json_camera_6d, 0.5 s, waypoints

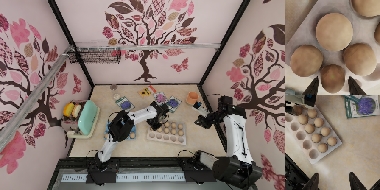R 353 160 730, -34 31 89, 70 -54 46, 49. L 82 247 880, -1 65 76, 57 63 -53, 50. Camera 888, -1 -64 -77
{"right": {"position": [0.353, 0.160, 0.730], "rotation": [-0.626, -0.779, 0.038, 0.704, -0.544, 0.458], "gripper": 0.049}, "left": {"position": [0.082, 0.247, 0.880], "rotation": [0.820, -0.432, 0.375, 0.572, 0.627, -0.529], "gripper": 0.050}}

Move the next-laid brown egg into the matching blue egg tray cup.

{"right": {"position": [0.353, 0.160, 0.730], "rotation": [-0.626, -0.779, 0.039, 0.706, -0.545, 0.453], "gripper": 0.049}, "left": {"position": [0.084, 0.248, 0.881], "rotation": [0.820, -0.436, 0.370, 0.572, 0.626, -0.530], "gripper": 0.049}}
